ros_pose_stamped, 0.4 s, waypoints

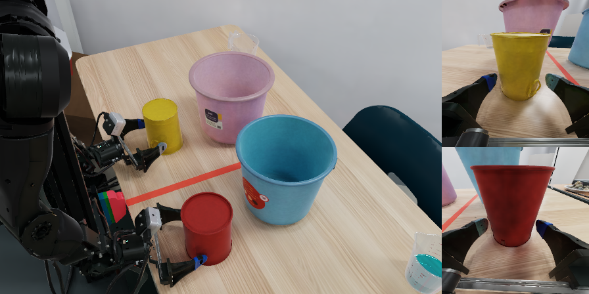R 197 -182 41, 99 -16 -6, -16 -99 0, 93. L 205 140 47, 99 16 -1, 16 -99 0, 93. Camera 54 -620 746, 29 65 -70, 92 -40 0
right_pose: {position: {x: 0.1965, y: -0.1817, z: 0.0406}, orientation: {x: 0.724, y: -0.057, z: 0.685, w: 0.055}}
right_gripper: {position: 0.0928}
left_pose: {position: {x: 0.2054, y: 0.1397, z: 0.0472}, orientation: {x: -0.708, y: -0.057, z: -0.702, w: 0.056}}
left_gripper: {position: 0.0932}

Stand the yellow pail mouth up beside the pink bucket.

right_pose: {position: {x: 0.2012, y: -0.1828, z: 0.0391}, orientation: {x: 0.724, y: -0.059, z: 0.685, w: 0.056}}
right_gripper: {position: 0.0880}
left_pose: {position: {x: 0.2130, y: 0.1415, z: 0.0431}, orientation: {x: -0.710, y: -0.060, z: -0.699, w: 0.055}}
left_gripper: {position: 0.0828}
